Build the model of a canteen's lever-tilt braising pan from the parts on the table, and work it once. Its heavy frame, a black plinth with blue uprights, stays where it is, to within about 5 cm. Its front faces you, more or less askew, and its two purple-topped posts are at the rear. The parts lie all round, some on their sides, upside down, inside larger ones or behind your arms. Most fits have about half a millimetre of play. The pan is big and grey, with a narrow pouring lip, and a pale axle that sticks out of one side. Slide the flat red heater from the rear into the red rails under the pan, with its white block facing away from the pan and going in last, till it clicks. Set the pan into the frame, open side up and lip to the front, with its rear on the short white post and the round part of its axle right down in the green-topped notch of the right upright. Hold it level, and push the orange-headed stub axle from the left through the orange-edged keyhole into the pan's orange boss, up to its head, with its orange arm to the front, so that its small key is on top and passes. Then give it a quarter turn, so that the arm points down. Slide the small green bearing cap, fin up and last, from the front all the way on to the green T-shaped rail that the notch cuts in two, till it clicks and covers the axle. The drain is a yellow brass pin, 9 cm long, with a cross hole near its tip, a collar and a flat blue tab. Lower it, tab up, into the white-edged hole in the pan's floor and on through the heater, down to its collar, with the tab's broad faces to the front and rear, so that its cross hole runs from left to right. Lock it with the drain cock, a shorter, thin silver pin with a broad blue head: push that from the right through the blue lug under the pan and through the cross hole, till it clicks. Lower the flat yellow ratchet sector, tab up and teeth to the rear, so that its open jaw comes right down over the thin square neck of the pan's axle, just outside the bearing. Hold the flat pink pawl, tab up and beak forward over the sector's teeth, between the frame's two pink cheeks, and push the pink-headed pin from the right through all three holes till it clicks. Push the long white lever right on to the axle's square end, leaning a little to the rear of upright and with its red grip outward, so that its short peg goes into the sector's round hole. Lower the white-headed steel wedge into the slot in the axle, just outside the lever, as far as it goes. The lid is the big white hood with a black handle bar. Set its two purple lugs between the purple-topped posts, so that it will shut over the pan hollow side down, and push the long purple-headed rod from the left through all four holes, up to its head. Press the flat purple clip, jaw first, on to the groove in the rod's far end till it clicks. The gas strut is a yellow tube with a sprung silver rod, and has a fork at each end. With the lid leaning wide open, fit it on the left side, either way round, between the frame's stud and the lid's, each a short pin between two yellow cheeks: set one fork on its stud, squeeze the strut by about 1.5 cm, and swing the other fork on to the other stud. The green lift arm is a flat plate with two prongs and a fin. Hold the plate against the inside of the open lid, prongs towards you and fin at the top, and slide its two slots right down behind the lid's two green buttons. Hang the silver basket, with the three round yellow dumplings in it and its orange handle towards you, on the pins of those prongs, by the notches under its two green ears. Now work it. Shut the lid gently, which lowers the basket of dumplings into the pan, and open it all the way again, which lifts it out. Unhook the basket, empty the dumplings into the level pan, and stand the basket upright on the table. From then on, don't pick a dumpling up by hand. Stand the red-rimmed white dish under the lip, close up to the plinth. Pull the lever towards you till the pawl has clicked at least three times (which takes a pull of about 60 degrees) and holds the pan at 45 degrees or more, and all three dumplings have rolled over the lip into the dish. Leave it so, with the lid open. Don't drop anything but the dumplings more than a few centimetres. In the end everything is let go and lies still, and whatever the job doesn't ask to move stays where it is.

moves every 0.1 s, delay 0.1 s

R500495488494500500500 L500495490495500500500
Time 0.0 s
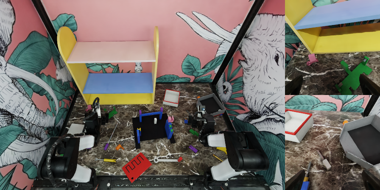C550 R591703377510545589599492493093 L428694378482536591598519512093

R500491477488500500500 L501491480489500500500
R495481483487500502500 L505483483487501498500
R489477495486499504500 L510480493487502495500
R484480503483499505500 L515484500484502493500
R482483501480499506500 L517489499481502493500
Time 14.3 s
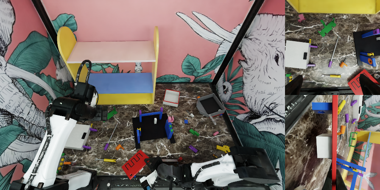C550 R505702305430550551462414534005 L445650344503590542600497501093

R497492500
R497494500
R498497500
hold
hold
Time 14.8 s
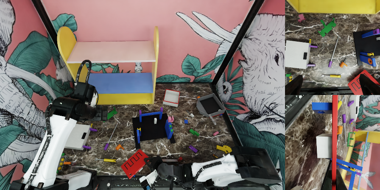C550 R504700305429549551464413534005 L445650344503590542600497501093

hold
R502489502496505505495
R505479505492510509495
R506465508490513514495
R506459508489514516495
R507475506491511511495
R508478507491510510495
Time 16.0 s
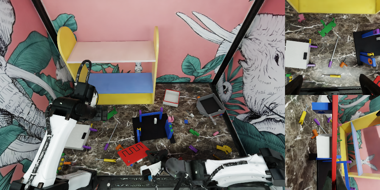C550 R506676308426535557502416554005 L445650344503590542600497501093

R503464525489510522495
R500464528489508523495 L509499508508503497468
R497465529490507525495 L517497516515505494468
R496473519493504519495 L516495515515505495482
R496472520495503520495 L521490516520506493500
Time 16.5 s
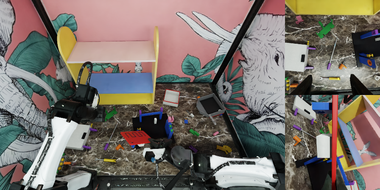C550 R509665320429525565530426561005 L447652345505589546600495499061

R497470523495503521495 L526490517523508491500
R502469533496505522495 L531494513525510489500
R504467537497506522495 L534491513528511488500
R506468535498505521495 L535488512529512486500
R507468534499505521495 L535486510529512486500
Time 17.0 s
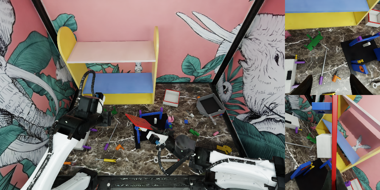C550 R511656332432513572552439560005 L456655346519575564598487485061

R503475522500502516495 L526482510523508488500
R498483510501499511495 L526481508523509488500
R494490501501497507495 L528481505525510487500
R494493500501497504495 L531486498526512485500
R495495500501497503495 L532483494527513484500
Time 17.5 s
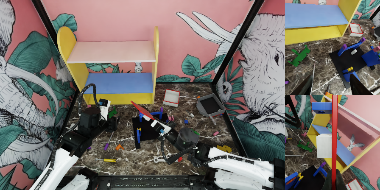C550 R514650339435505576563447557005 L465658346536554576593481469061

R495496500501498502495 L531476494528513482500
R496497501 L531473492529513481500
R498497501 L530470490528513480500
R500497501 L529467487528513480500
R501497501 L527459485528513478500
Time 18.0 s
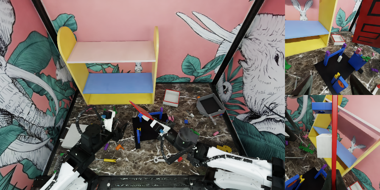C550 R512650339433503574562448559005 L477659340558522578581477446061

L526457483528513478500
L524453480527513477500
L522449477527512476500
L514454483521509481500
L512461484517508483500
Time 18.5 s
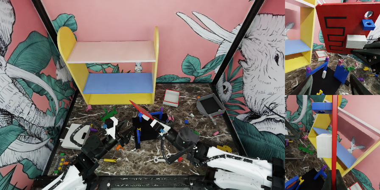C550 R512649339433503574563448558005 L487653334571493570567477429061

L511467484514508485500
L513474483512508487500
L509480487509506490500
L506480493508504492500
L505481498506502493500
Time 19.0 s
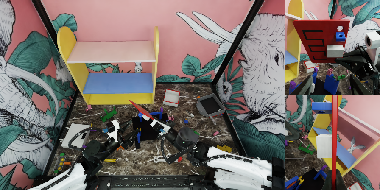C550 R512649339433503574563448558005 L492648330575477561558479421061

L507485500504502495500
L508487500503502496500
L507484501504501496500
L507481501504501495500
L507478501505501495500
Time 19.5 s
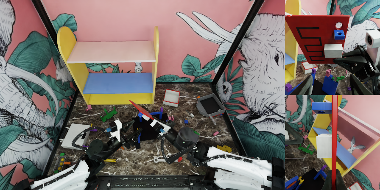C550 R512649339433503574563448558005 L495649331577477560556479420061

L504476500505501494500
L501475499505500494500
L499475498505500494500
L499476498505500494500
L499476499505500494500
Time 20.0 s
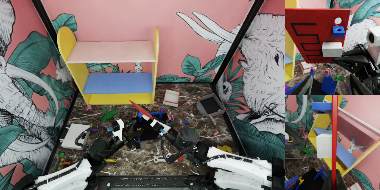C550 R512649339433503574563448558005 L497650331577478559555478420061

L499477499505500494500
L499481499504500495500
L500489499502500497500
L500497500
hold
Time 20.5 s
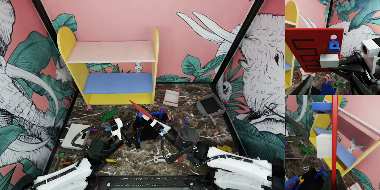C550 R512649339433503574563448558005 L497644331576471558554479419061

hold
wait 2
L506499507499499501500
L510497511499498501500
L513494513
L512496511500498500500
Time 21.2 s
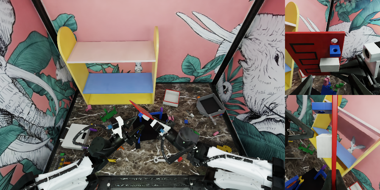C550 R512649339433503574563448558005 L499643333576472559555479419061

L506497506
L504493504
L504493503
L506495504
L507497504
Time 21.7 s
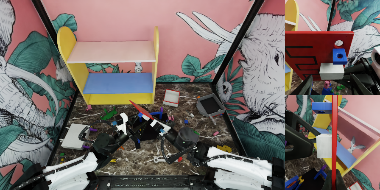C550 R512649339433503574563448558005 L502642336575472560556478420061

L507497505
L506497504501499500500
L504497502
L502498500
hold
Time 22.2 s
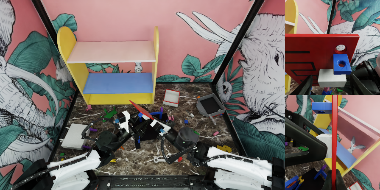C550 R512649339433503574563448558005 L504641338574472561557478421061

hold
hold
hold
hold
hold
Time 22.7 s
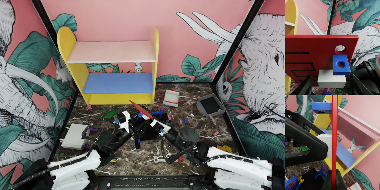C550 R512649339433503574563448558005 L504641338574472561557478421061

hold
L500500500500500500460
L500500500500500500460
L500500500500500500460
L500500500500500500463
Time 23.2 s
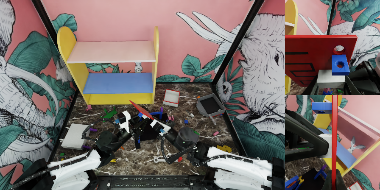C550 R512649339433503574563448558005 L504641338574472561557479421038

L500500500500500500463
L500500500500500500463
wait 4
R499500499500499500514
R499500498500499500510
R499501499500500500507
R499502499
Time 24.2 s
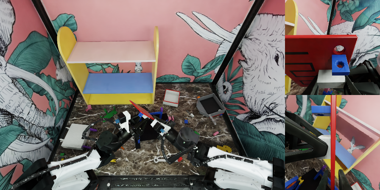C550 R513648339433502574563448558016 L504641338574472561557479421038

R498504499
R498504499
R498505499
R499505500
R499504500
R499505500
R499505500
R499504500
R499504500
R499504500
R499503500
R500503500
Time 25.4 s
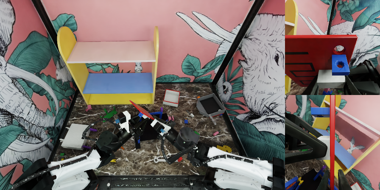C550 R513648339433502575563448558015 L504641338574472561557479421038

R500502500
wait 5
R508505492499500498500
R516509484498500496500
R521508481498500496500
R523507484498501496500
R520508495497502494514
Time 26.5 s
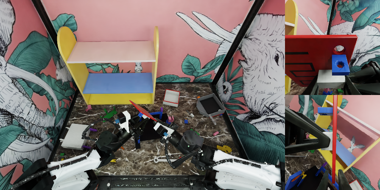C550 R516648335433503574562448559015 L504641338574472561557479421038

R517512503495502491514
R516512508494503490508
R517507509495503490500
R519498506495502492500
R521496505495501492500
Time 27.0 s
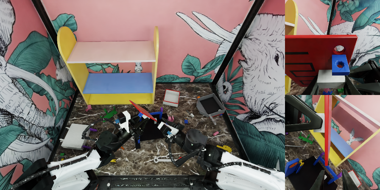C550 R523651337437514577560445559028 L504641338574472561557479421038

R522499510493502489500
R521503515491502487500
R516511524488502484500
R511519531486502483500
R505519524488500486500
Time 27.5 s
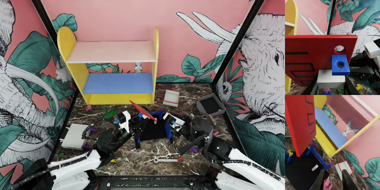C550 R532649345447528580558444559028 L504641338574472561557479421038

R506524524487500487500
R510523524486500488500
R512512525489501491500
R514514526488502491500
R517518524487502491500
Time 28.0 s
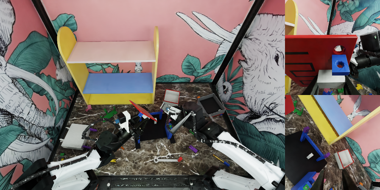C550 R536658359459552575552446566028 L504641338574472561557479421038

R520520526486504491500
R524521525486505490500
R527522523486505489500
R526520518488504490500
R529520516488504489500
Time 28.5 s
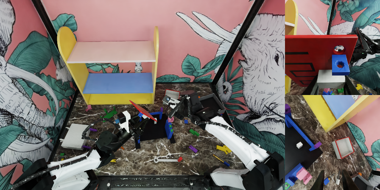C550 R545665370473567570553450568028 L504641338574472561557479421038

R532521515487504489500
R532519514487505489500
R536521513486505489500
R538522510485505488500
R537521509486505489500
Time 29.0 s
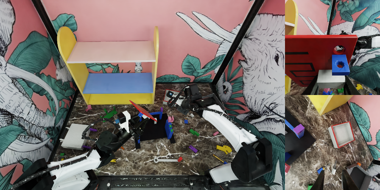C550 R558673378489580559553454572028 L504641338574472561557479421038

R539523507485505489500
R540524504484505489500
R540523503484505490500
R542523500483505490500
R543524498481504491500
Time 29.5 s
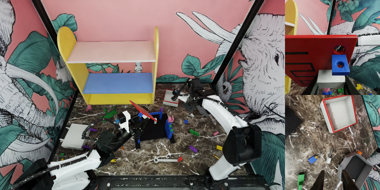C550 R571680383503588547554459574028 L504641338574472561557479421038

R542523496481504491500
R543524493480504492500
R543525489479504493500
R542524488479503494500
R542523489481504495500
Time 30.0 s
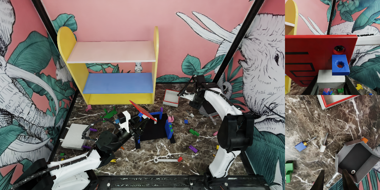C550 R587687386515595529556468576028 L504641338574472561557479421038

R539522490483503496500
R534520490485503497500
R528517491487502498500
R520517490489501499500
R514517490490500500500
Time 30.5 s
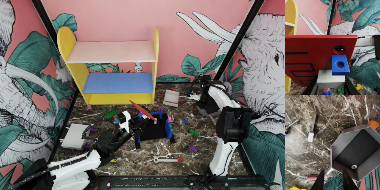C550 R600694387521597515560475576028 L504641338574472561557479421038

R510517489491500500500
R509516490492500500500
R509515490493500501500
R509514491493500501500
R509516491493500501500
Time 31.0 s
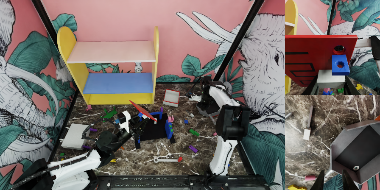C550 R603698386522597511561478576028 L504641338574472561557479421038

R508518490493500501500
R506515491494500501500
R504512491494500501500
R503512490494500501500
R503512489494500501500
